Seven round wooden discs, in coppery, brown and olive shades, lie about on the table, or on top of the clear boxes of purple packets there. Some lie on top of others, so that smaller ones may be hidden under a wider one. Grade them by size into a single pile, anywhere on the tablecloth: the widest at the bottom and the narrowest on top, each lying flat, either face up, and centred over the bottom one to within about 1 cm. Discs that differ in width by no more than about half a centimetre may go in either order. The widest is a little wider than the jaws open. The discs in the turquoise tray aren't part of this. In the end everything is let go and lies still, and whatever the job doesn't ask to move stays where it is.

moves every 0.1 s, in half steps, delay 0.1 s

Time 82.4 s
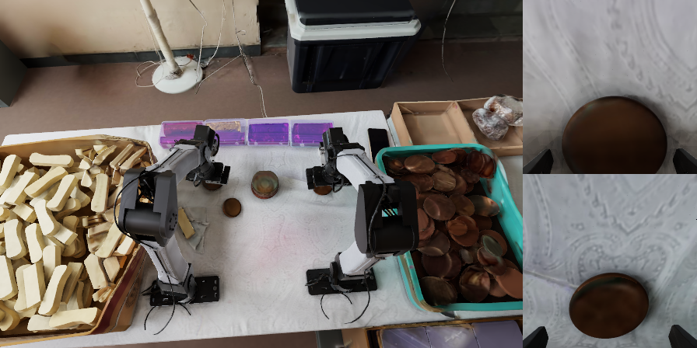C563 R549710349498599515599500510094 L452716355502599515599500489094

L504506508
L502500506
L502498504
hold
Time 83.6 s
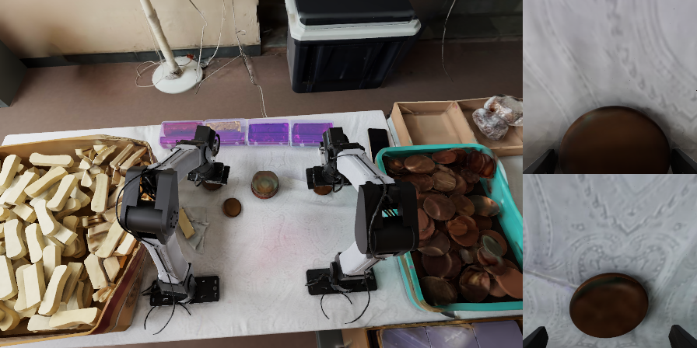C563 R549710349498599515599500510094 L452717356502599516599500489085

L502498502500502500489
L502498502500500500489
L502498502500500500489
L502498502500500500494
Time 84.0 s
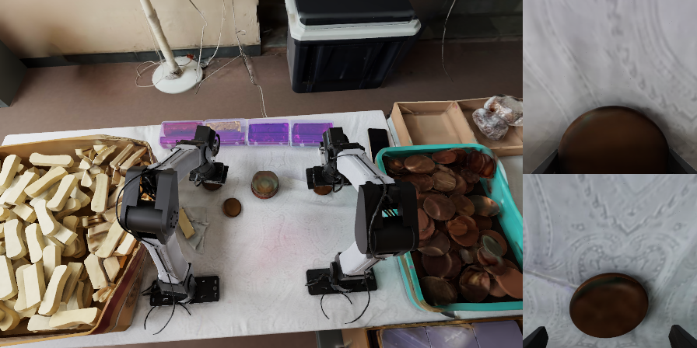C563 R549710349498599515599500510094 L452717356502599516599500489078

L502498502500500500494
L506472502500504500494
L510446501500506500504
L536416498500516500500
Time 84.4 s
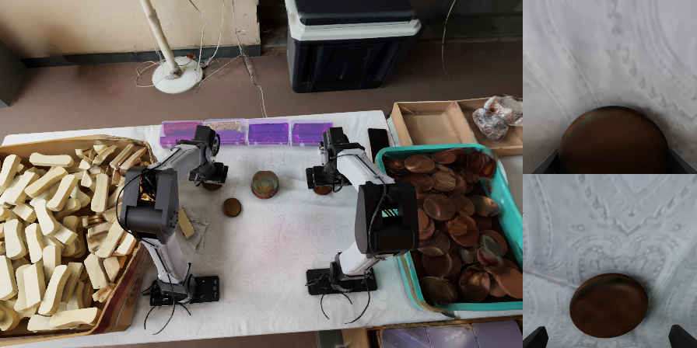C563 R549710349498599515599500510094 L452717356501599515599500489078

L564396493502526500500
L587406485502532500500
L591424479502532500500
L583446476500526500500
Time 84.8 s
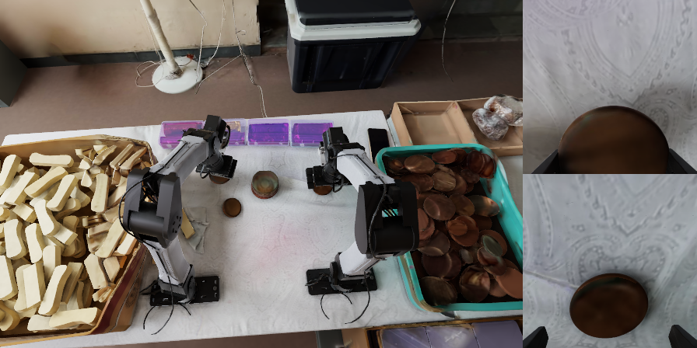C563 R549710349498599515599500510094 L464705357504599516597500476078

L579460476500524500500
L581464482500522500500
L583470484500522500500
L585476487500522500500
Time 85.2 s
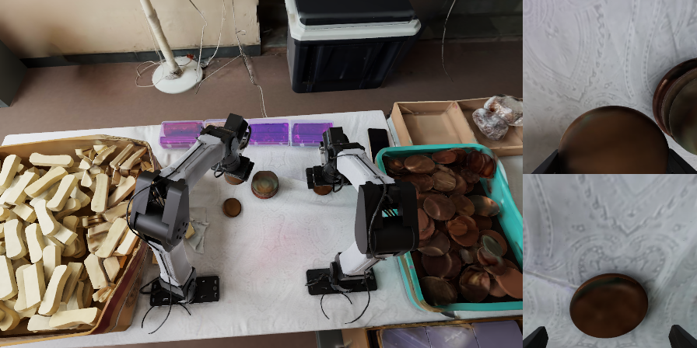C563 R549710349498599515599500510094 L478700354506599515593500462078

L585488485498520500500
L577490484498518500500
L555490489498512500500
L542496492500512500500
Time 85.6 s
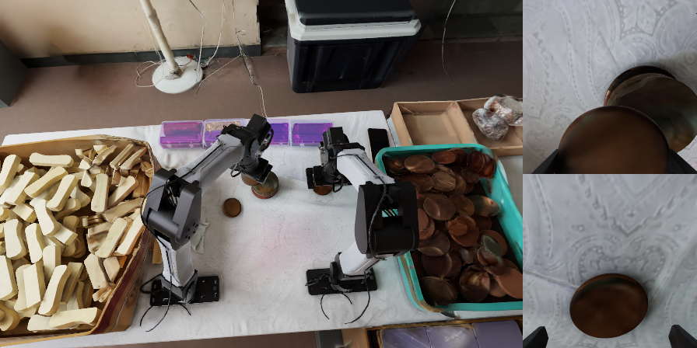C563 R549710349498599515599500510094 L491700352508599514588500452078

L534504494500510500500
L534508494500510500500
L536508498502510500500
L534502502504510498500
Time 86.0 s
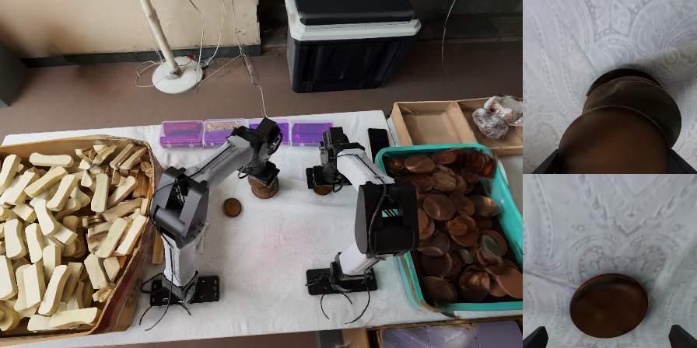C563 R549710349498599515599500510094 L495703350507599511585500448078

L530496508504508496500
L522498509504506496500
L516502509504504496500
L512506507504504498500
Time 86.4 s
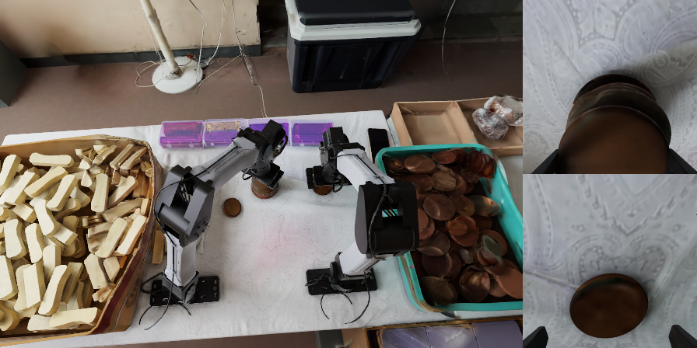C563 R549710349498599515599500510094 L498704350507599512585500447078

L510510505
L508510500
L506508498
L504504496
